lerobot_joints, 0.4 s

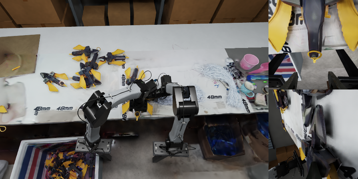R joints 5 111 57 -28 -58 8, 318 -57 43, 1 86 -52, 5 -52 -85, 0. L joints -50 107 83 -72 3 -50, 198 -23 86, -11 3 -99, 0 -100 -3, 54. Camera -154 -6 969, 49 1 -87, 4 -100 1
{"right_j1.pos": 5.2, "right_j2.pos": 110.6, "right_j3.pos": 57.2, "right_j4.pos": -27.6, "right_j5.pos": -58.2, "right_j6.pos": 8.0, "right_grip.pos": 0, "left_j1.pos": -50.2, "left_j2.pos": 106.6, "left_j3.pos": 83.2, "left_j4.pos": -72.1, "left_j5.pos": 3.5, "left_j6.pos": -49.8, "left_grip.pos": 58}

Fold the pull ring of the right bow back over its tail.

{"right_j1.pos": 5.2, "right_j2.pos": 112.8, "right_j3.pos": 56.9, "right_j4.pos": -28.7, "right_j5.pos": -52.9, "right_j6.pos": 7.7, "right_grip.pos": 0, "left_j1.pos": -49.2, "left_j2.pos": 108.3, "left_j3.pos": 85.0, "left_j4.pos": -73.2, "left_j5.pos": 6.9, "left_j6.pos": -49.2, "left_grip.pos": 57}
